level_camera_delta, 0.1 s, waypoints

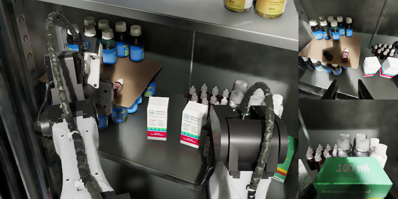R 209 631 684, 36 5 93, 93 1 -36, 93. L -107 475 653, 19 37 91, 98 0 -20, 35. Camera 709, 0 62 79, 100 0 0

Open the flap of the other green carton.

R504511503496501499501 L500500500500500500501
